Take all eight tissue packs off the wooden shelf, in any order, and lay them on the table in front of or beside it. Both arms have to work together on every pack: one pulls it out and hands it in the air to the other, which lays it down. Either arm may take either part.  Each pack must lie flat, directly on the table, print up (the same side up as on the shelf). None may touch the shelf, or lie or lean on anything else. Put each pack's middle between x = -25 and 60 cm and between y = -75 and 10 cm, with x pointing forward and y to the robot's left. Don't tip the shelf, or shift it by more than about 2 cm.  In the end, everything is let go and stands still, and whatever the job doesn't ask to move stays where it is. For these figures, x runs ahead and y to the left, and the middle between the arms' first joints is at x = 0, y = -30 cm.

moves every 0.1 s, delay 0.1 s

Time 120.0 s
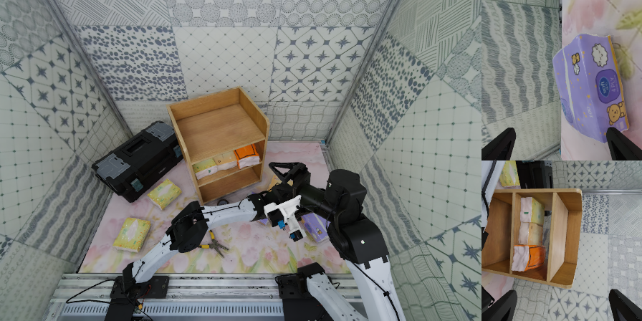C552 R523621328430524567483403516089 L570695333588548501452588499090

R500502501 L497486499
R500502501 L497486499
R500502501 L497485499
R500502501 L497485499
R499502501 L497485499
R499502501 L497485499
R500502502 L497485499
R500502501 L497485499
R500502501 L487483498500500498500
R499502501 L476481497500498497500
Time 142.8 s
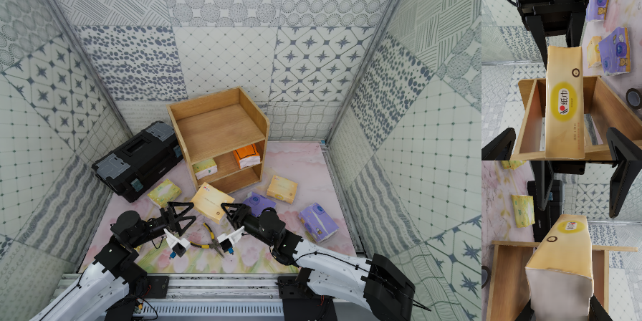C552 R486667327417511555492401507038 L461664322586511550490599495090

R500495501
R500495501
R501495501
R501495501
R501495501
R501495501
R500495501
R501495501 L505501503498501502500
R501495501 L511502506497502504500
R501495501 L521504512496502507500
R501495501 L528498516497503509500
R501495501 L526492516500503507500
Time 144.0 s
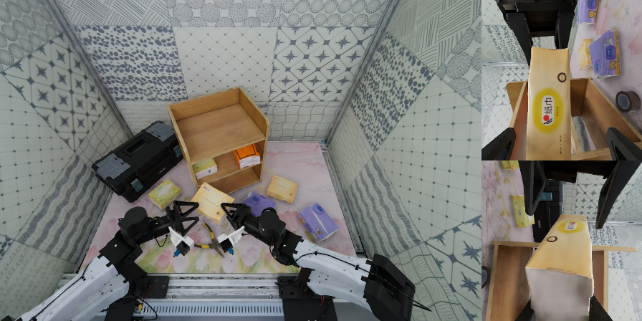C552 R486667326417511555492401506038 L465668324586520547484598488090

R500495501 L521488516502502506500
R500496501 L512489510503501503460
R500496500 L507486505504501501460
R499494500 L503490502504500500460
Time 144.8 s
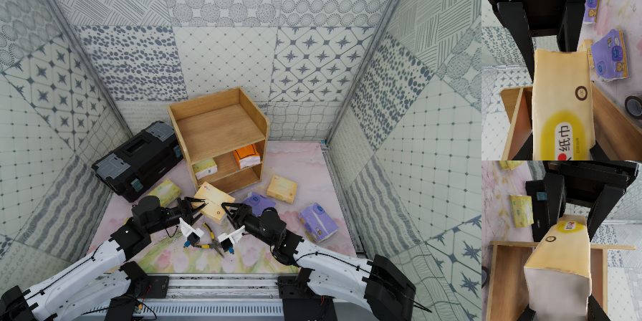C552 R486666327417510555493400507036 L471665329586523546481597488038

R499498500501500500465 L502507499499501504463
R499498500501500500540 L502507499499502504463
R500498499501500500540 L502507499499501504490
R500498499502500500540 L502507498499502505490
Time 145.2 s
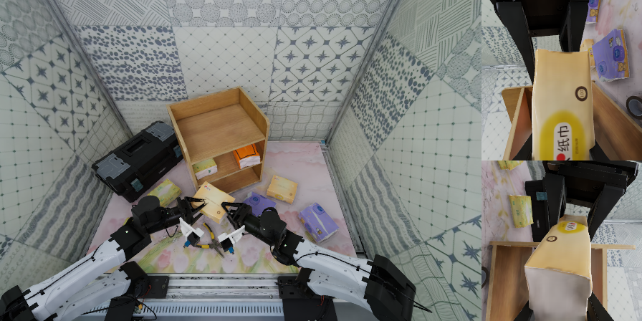C552 R486666327417509555493400507055 L471666329586523546480597487038

R501500499501500499510 L502501499
R512501492500500499505 L502498499
R523501485 L502496500
R532502479 L493496495
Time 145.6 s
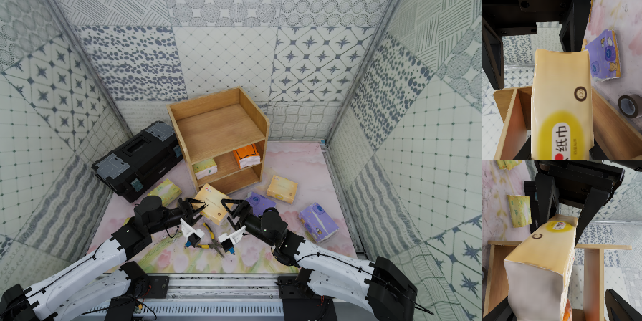C552 R488665325417508555494400505081 L472668328585526546478597486038

R534504478 L483497490
R521517486497500495500 L472499482501497502490
R508532494493500490500 L465503477500493504490
R499536500492500489500 L474518478494485509490
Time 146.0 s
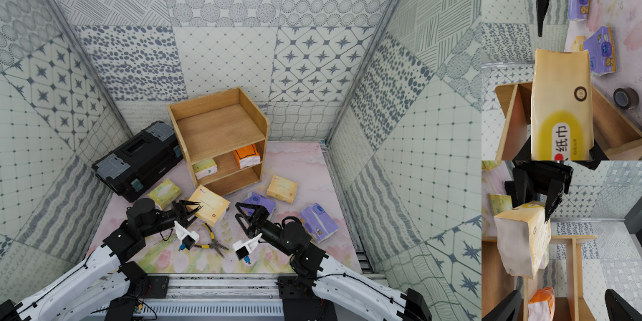C552 R498655319417495555504400497081 L467667327584527548477596486038

R498535502492500489500 L481531486488475514490
R493526511494501492460 L487541492483466516490
R486520521495502493460 L481545500481457517490
R471509544496504495460 L468539509484448514490
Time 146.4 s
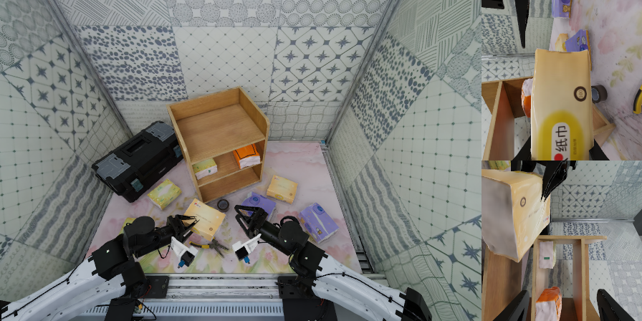C552 R497659319417501555499400501065 L463673316576538553471593476037

R460490560499505499460 L459529514489442510490
R452470571503505504465 L449518517497440502490
R451462572506505507486 L443513516503440497490
R461463556507504507500 L438511514509444495490
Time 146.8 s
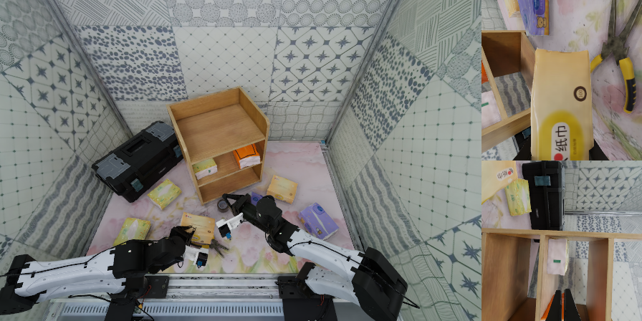C552 R486665337421513560490401509000 L457690314537562569468578446037

R470472542506503506500 L437510512513449495490
R485496521500502500500 L447505510514459496490
R493515511495501495500 L457503508513469497490
R498520505494501494500 L472497505511481498490
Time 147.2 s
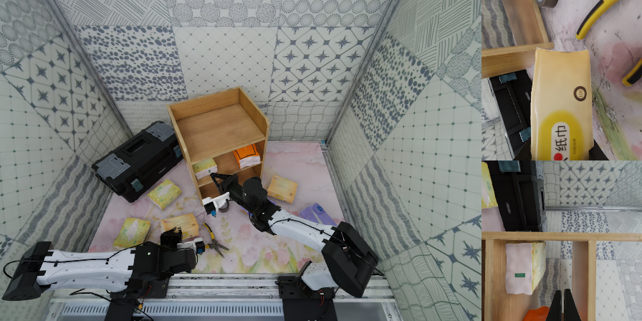C552 R475654352422502563498400501000 L441698316499560580496580440037

R499520504494501494500 L483494504509489498490
R498517504495501495500 L490492504507494500490
R498516504495501495500 L493492504506497502490
R498515504496501496500 L495493503505499503490
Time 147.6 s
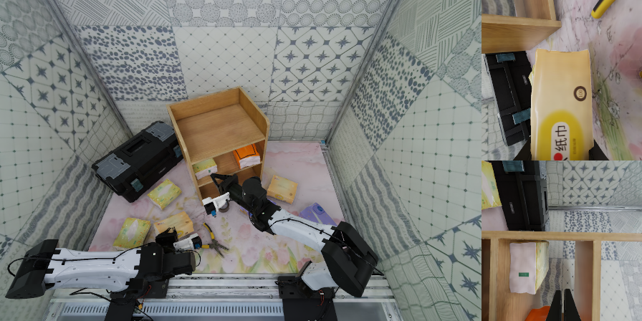C552 R475655353422504563497400503000 L435699317488556582510583445037

R498515504496501496500 L495493503505500504490
R498515504496501496500 L495493503504500504490
R498514504496501496500 L495493503504500504490
R498514504496501496500 L495493503504500504490
R498514504496501496500 L495493503504500504490
R498514504496501496500 L496493503504500504490
R498514504496501496500 L496493503504500504490
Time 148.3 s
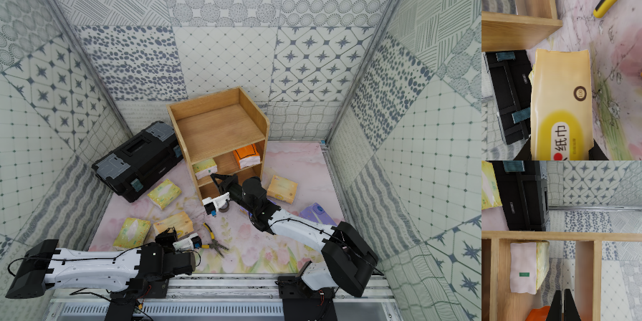C552 R475655353422505563497400503000 L435699317488556582510583445037

R499513503496501496500 L496494503504500504490
R500510502497500497500 L497494503504500503490
R500505501 L498495503503500503490
R500502500 L498495502503500503490
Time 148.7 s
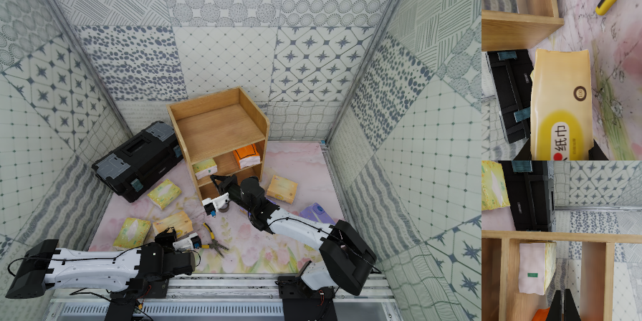C552 R475658353423509563493400506000 L435698317487555583509584446037

L498495502503500503490
L498495502503500503490
L498495502503500503490
L498495502503500503490
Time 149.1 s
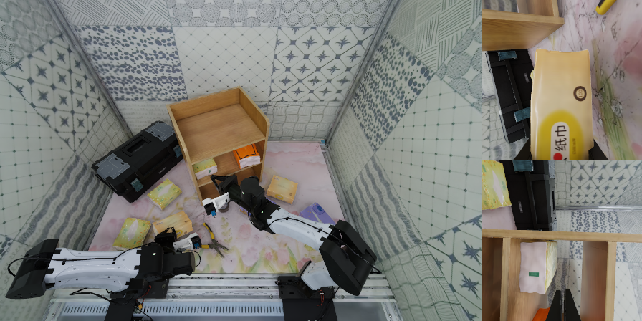C552 R475659353423510563493400507000 L434698317487555583509584446037

L499495502503500502490
L499496502
L500496502
L500496502
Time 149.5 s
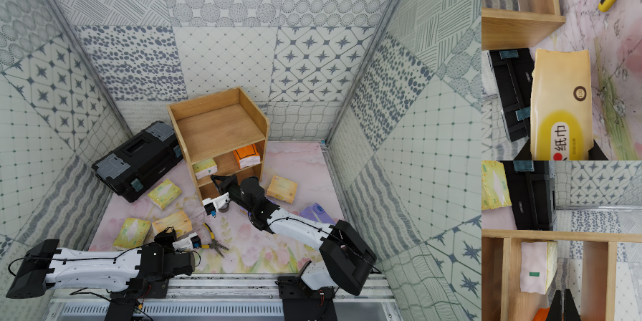C552 R475659353423510563493401507000 L434698317486554583509584447037

L500497502
L500497502
L500497501
L500497501
L500497502
L500497502
L500496502
R493500514 L499501503
R486500528501500501500 L499506505
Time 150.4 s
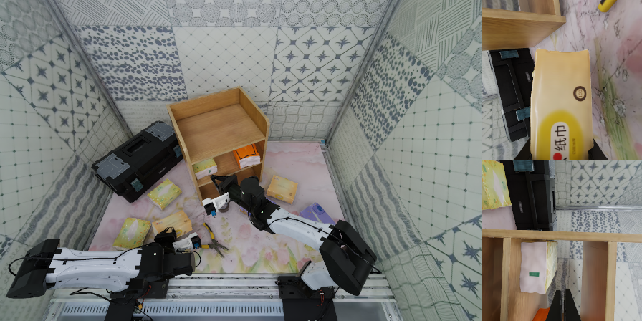C552 R475659354423510563493400507000 L434698317486554583509584447036

R475501550 L499517509501501502490
R468502563502500502500 L499524512
R468499559503499503500 L502528514500501500490
R473497548503498503500 L507529514
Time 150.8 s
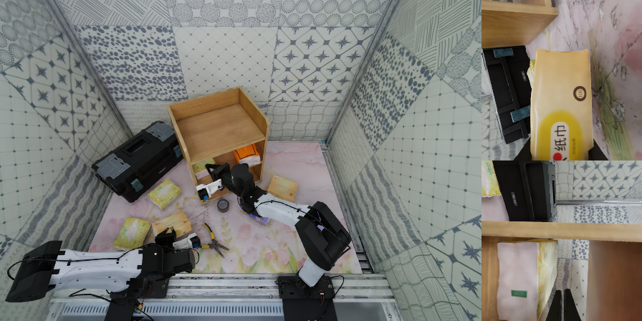C552 R468660368424511564492401508000 L432703319484553583507584447036

R484507523498497497500 L511524512500502498490
R492517507493497492500 L512519510499503497490
R499535496486497485500 L512514505497503497532
R503548492481498480500 L509512501495504497532
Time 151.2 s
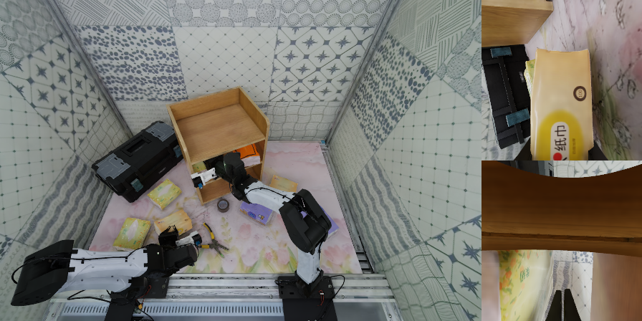C552 R461662381424514564490401510000 L432709323482549585507587451038

R504543492484498483500 L507510497494504498526
R504536492487498487500 L505506496496503499500
R507533486490499490500 L506502489495502498500
R509532480491499492500 L507500481493501498500
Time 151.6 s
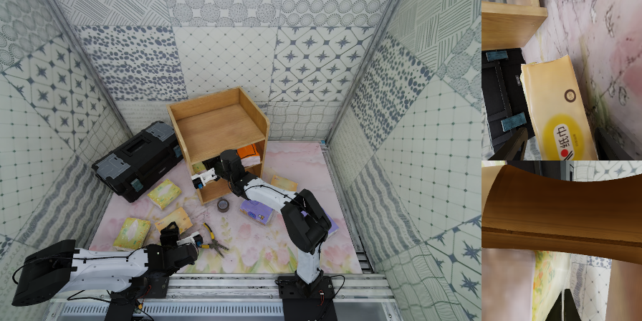C552 R461666380426526562481403518000 L433711323485552584507586449066

R516531468491499492500 L507498475491501498500
R523531459491500492500 L505497473491499498500
R524532453492499492500 L499485478493497499524
R522533450492499492500 L495473484496496500524
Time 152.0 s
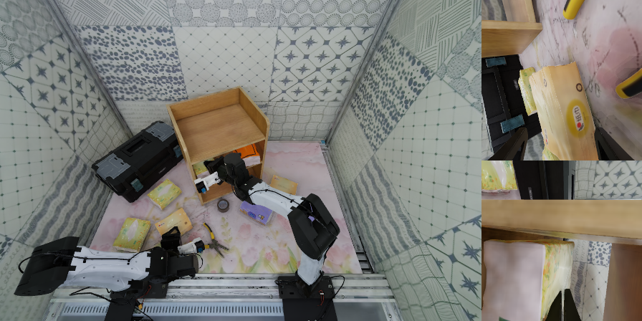C552 R466666374426527561480404518000 L437709317490556582507583445072

R519532458492500493500 L493461489498495501514
R516531465492500493500 L493456490499496501500
R508512480496500497500 L490470492499497503500
R503492490500500501500 L488484495498498504500
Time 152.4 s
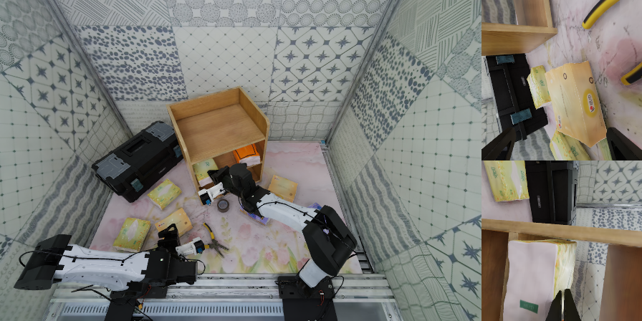C552 R470666364425527561479404518000 L438699314490556582510583445090

R501482494501500502500 L488496497498498505500
R500472495502500503500 L492498498498499504500
R508473478502500503500 L496499498498499502500
R516477461502500503500 L497499498
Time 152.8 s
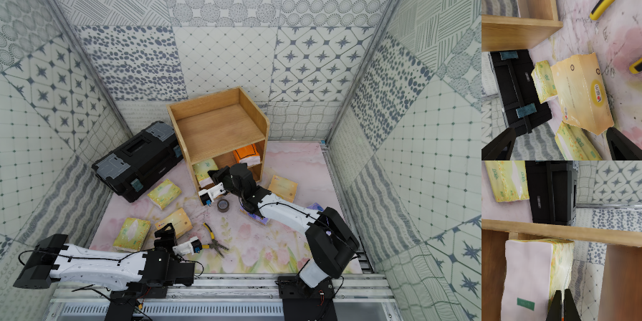C552 R470664363426527561479404517000 L436695313487556582509583445090

R524487447 L498499498
R527499443 L498499498
R519510465498505500540 L499499498
R511518484498509500540
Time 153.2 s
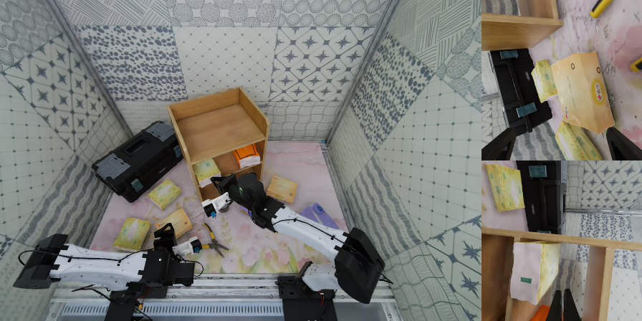C552 R476656348423522560482402513006 L436695313487555582509583445090

R504525501499515502540
R503529507502520505540
R502526510504524508540
R503520512506526511528
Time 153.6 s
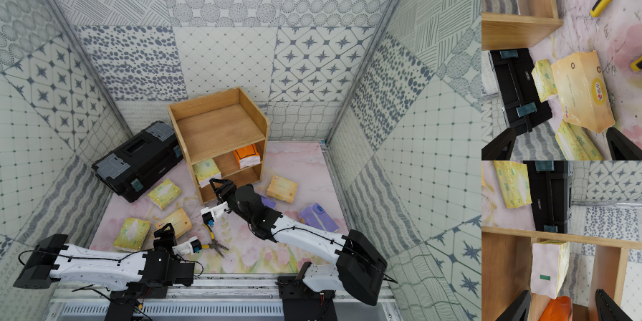C552 R476662346429523567482403515062 L435695313487555582509583445090

R505506512507524512511
R508499511507521513500
R510500507504515508500
R511508503501510502500
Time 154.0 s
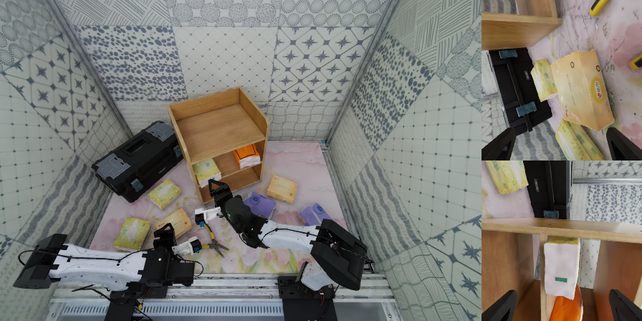C552 R475670349444516581490401513090 L435695312486556581509583444090

R509510499499506500500
R507510497499503499500
R505509497
R504509496
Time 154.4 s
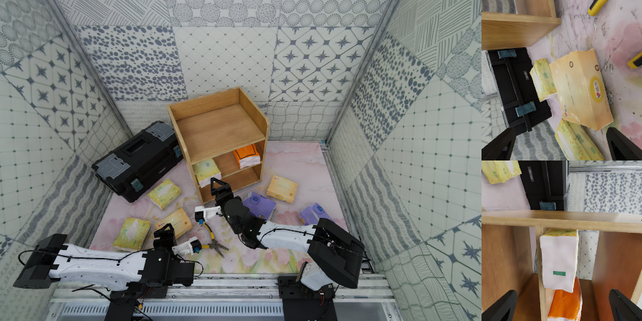C552 R476670350449515585492401512090 L435695312486557581509582444090

R504509496
R504509496
R504509496
R504509496
R503509496
R502506497
R501503498
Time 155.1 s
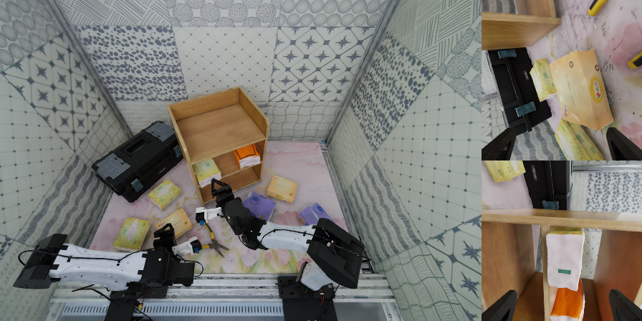C552 R477672349449516585490401513090 L435695312486557581509582444090

R501502498
R501503498
R501503498
R501503498
R501503498
R501502498
R501502498
R501502498
hold
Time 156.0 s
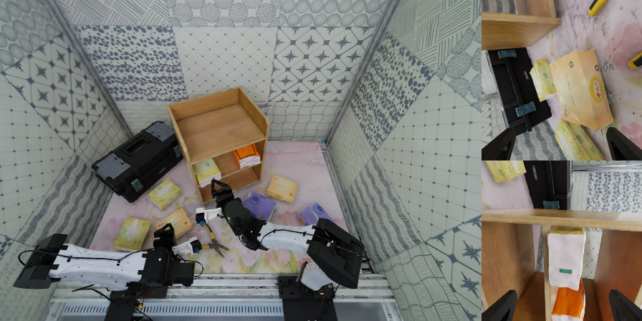C552 R477672349449516585490401513090 L435695312486557581509582444090

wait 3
R500494500501496502460
R499487500502491502460
R498473500504481504460
R498460500506472505460
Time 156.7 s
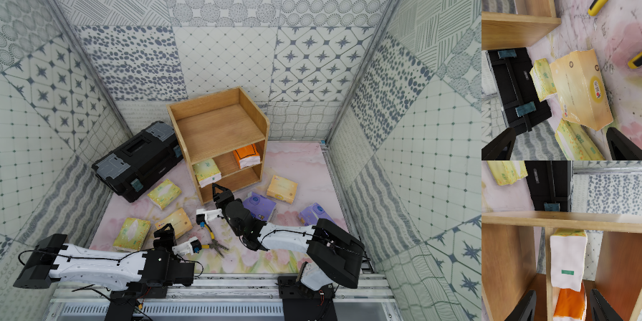C552 R477672349446516583491401513047 L435695312486557581509582444090

R497458497507471505460
R493465492506472503475
R488479488504478501494
R489485489503484500500
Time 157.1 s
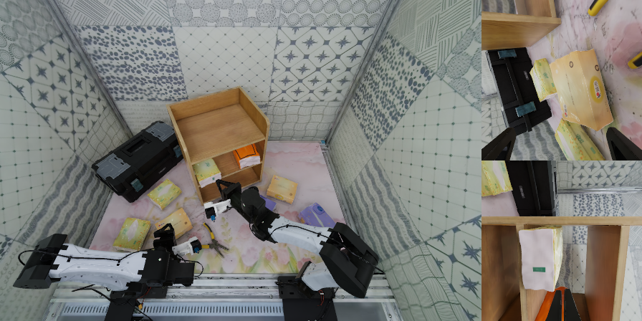C552 R479663351431509572495400508000 L435695312486557581509582444090

R492486492503490500500
R496486496503494500500
R498486498503497500500
R500485500503498500500
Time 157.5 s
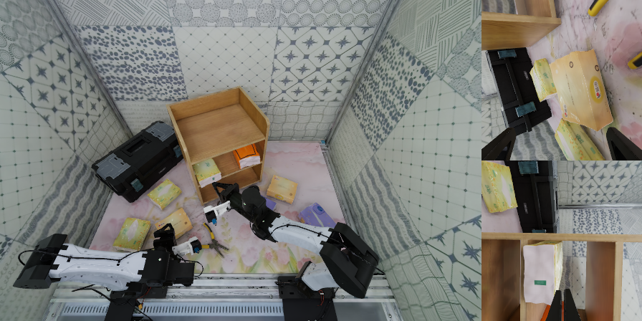C552 R476663349424509564495400507000 L435695312486557581509582444090

R500485500503498500500
R500485501503498500500
R500484500503498501500
R500484500503498501500
